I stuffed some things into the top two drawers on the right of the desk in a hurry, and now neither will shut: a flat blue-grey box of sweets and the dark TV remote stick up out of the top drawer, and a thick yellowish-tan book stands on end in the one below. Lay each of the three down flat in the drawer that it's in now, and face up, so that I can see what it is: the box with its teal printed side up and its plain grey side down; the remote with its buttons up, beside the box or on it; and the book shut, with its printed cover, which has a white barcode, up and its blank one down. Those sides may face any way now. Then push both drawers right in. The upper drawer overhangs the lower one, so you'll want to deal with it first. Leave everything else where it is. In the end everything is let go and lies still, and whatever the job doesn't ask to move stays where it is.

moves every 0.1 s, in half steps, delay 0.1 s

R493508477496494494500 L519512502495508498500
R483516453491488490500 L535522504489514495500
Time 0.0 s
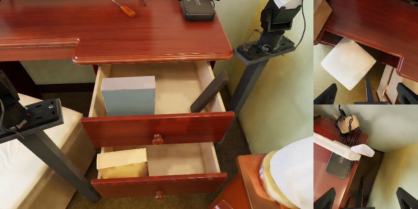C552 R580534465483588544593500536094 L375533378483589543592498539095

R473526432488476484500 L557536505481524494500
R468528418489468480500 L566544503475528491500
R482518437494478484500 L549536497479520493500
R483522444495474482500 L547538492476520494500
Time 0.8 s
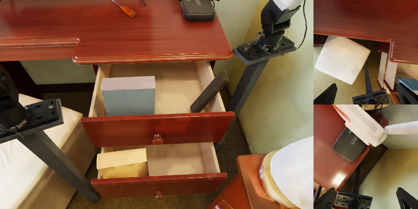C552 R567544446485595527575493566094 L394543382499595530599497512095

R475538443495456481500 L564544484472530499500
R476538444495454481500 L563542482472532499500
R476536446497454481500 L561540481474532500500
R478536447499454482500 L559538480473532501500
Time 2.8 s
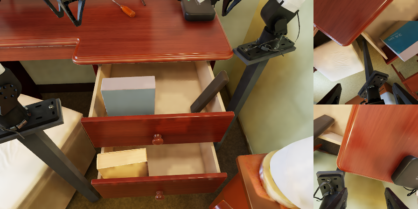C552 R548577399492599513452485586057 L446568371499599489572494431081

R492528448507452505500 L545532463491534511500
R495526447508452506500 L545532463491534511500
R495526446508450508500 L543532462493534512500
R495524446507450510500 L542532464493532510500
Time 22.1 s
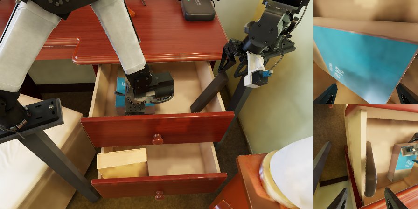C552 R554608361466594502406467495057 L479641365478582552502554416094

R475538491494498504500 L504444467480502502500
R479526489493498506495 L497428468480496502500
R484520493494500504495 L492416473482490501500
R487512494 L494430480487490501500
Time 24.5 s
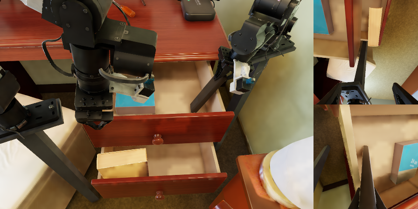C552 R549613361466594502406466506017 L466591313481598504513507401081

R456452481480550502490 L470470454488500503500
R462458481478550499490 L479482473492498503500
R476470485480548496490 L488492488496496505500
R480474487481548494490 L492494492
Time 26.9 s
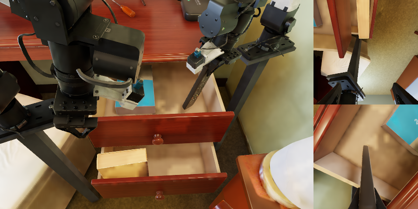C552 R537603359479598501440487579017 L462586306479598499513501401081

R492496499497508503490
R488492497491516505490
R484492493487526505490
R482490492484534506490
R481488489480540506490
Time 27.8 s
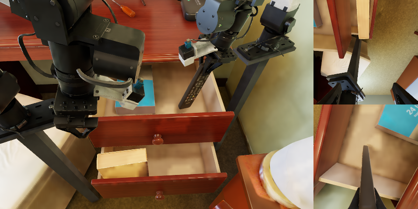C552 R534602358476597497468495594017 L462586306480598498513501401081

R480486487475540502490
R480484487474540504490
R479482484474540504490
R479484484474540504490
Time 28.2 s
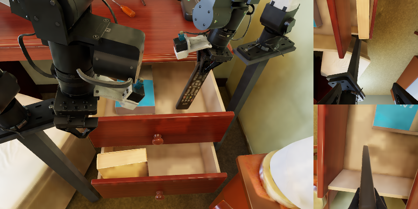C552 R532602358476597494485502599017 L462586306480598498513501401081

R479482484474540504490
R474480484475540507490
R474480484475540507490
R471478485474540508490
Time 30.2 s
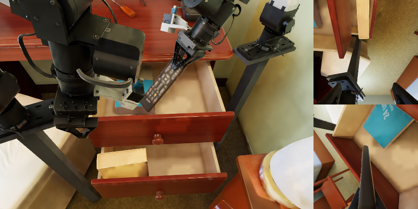C552 R511594354443581484562555556017 L462586306480598498513501401081

R444500499480538531490
R440496498478536534490
R440494493479534539490
R442494488477532542490
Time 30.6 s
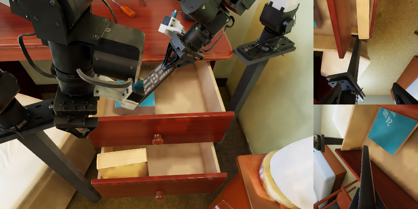C552 R504596354432573488564566540017 L462586306480598498513501401081

R441494485478532545490
R442500477475528548490
R443506471472526549490
R457526468473520536490
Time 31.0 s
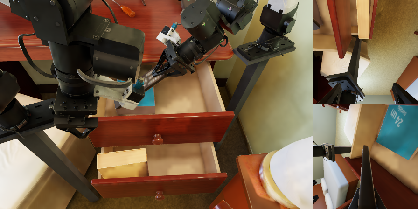C552 R498600352422563492559576528017 L462586306480598498513501401081

R470538469474514524490
R477544473476510516490
R481524479479506513490
R480524480480506511490
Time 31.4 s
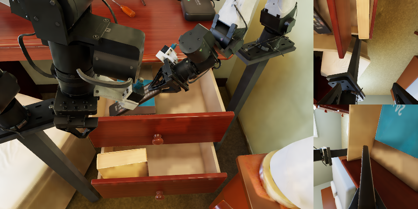C552 R495614349419559492557580517017 L462586306480598498513501401081

R476522481478506510490
R478520481479504508490
R483524488486502503490
R486518492488502501490
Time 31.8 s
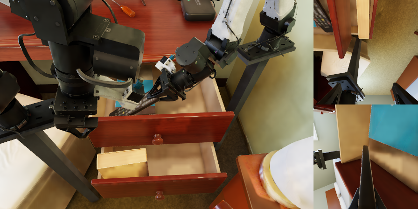C552 R494619347420559491558581510017 L462586306480598498513501401081

R484516493491500500490
R486518496494500499490
R489518500
R493518501496500498490
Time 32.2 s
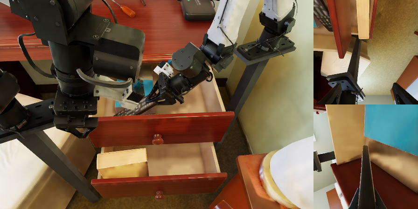C552 R492623346421560490560580507017 L462586306480598498513501401081

R496516500
R493514501498500499490
R496514500499500497490
R499514502
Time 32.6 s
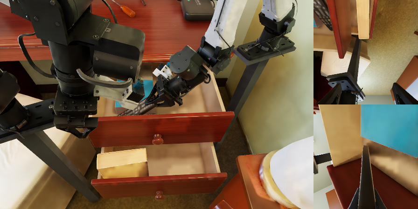C552 R492625346422562490561579507017 L462586306480598498513501401081

R501512503
R502510505
R500508504
R498504504
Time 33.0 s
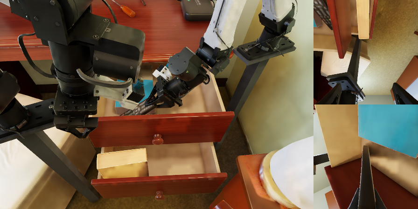C552 R492626346423563490562578506017 L462586306480598498513501401081

R499504502
R499504502
R499504502
hold
hold
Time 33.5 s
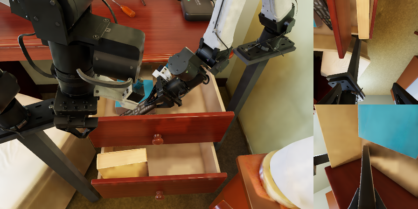C552 R492627346422562490562578506017 L462586306480598498513501401081

hold
hold
hold
hold
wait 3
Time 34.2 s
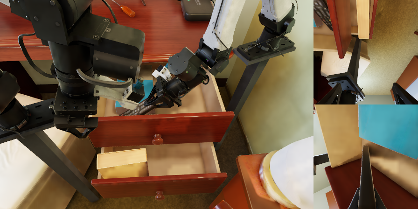C552 R491627346422562489562578506017 L462586306480598498513501401081

hold
R504502502
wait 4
R500500500501500498514
R500500500501500498514
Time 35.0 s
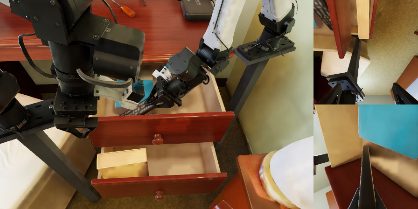C552 R492627346422562489562579506018 L462586306480598498513501401081

R498500499502500496531
R496500498502500496520
R496500498500500496529
R491496496499500497520
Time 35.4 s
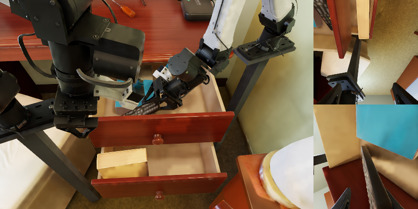C552 R492628347423563490563577507053 L462586306480598498513501401081

R497506497500500496513
R502516496
R508530497500500496500
R514540497499500493500
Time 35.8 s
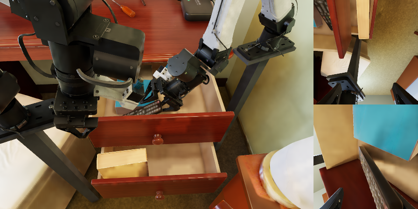C552 R493631347425566490565575508070 L462586306480598498513501401081

R513538495498502495500
R511534494497502497500
R510532493497502497500
R510534491
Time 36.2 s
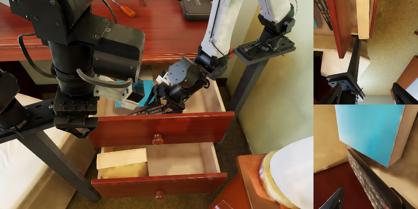C552 R496637349428569492569572509070 L462586306480598498513501401081

R509532489495502498500
R507532488495502498500
R504526486
R498522484494500499500
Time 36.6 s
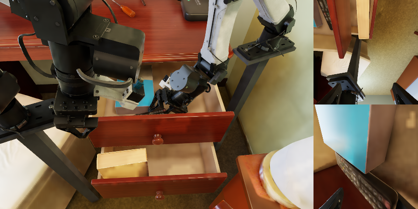C552 R499644350431572493572569509070 L462586306480598498513501401081

R496514483
R494510484
R499502487496500498500
R504500486496500494500
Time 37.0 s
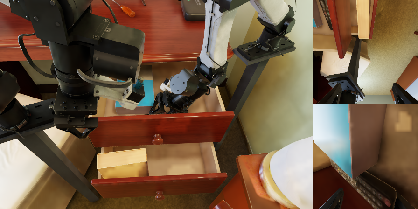C552 R500647350432573492572569509070 L462586306480598498513501401081

R511502490499502488500
R517502490500500485500
R523504493499500482500
R529504493501500478500
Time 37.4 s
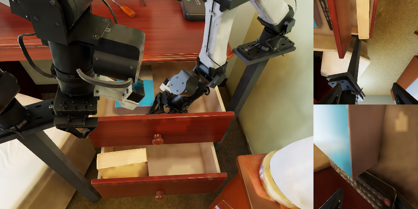C552 R500648349434574492574567508070 L462586306480598498513501401081

R527502494501500483500
R528502495502500481500
R530502496502498481500
R526500496501498483500
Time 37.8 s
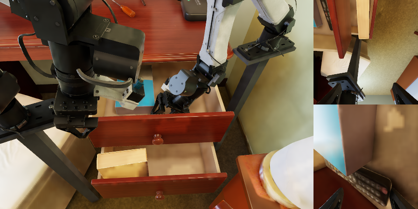C552 R503648350438578493578562508070 L462586306480598498513501401081

R521500496501500487500
R518498495500500489500
R515498496501500492500
R515498496501500492500
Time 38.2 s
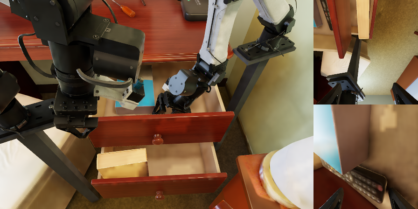C552 R504648350440580493579560509070 L462586306480598498513501401081

R513498495501500492500
R511498496
R506496496
R499496497
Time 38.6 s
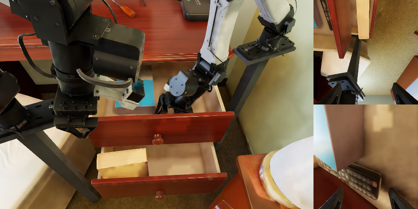C552 R506649349443582493582557509070 L462586306480598498513501401081

R496496498
R495496498
R493496497
R493496497
R493496497
R493496497
R495496498
R495496498
R496496498
R496496498
R496496498
R496496498
R496496498
R498498499
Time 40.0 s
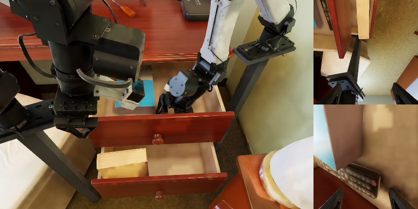C552 R506648349444582493582557509070 L462586306480598498513501401081

hold
hold
hold
hold
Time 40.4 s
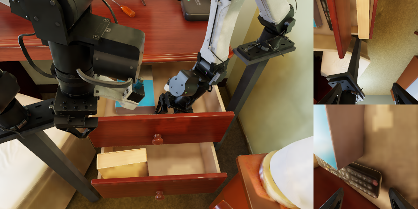C552 R506648349443582493581557509070 L462586306480598498513501401081

R504480502
R505460502
R503456503504498502500
R503468508508498501500
R501474518522496501500
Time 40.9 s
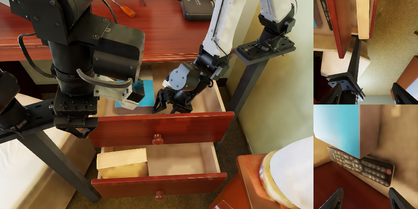C552 R503640347439579490579561507070 L462586306480598498513501401081

R497470527532492501500
R489446530546490505500
R477430532553486508500
R479426528557486505500
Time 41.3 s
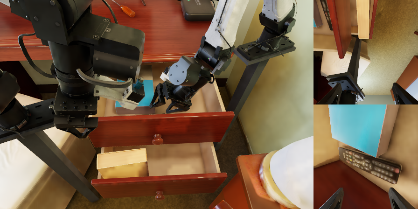C552 R501632348437577497576563517070 L462586306480598498513501401081

R487434529561486500500
R497442523561486496500
R503446512560484491500
R510448493559482491489
